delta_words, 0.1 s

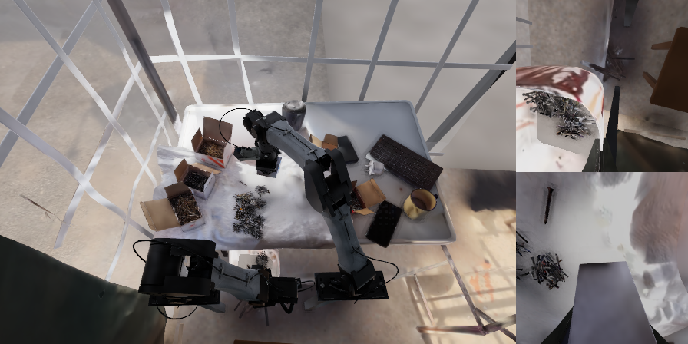R 28 843 501, 3 100 4, 17 -5 98, 44. L 13 943 117, 9 98 18, 13 17 -98, 3. Camera 906, -1 87 50, 100 1 0

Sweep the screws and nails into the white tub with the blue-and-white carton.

R right 2 away 8 tipaway 0 close 1 L left 4 near 1 tipaway 0 close 3
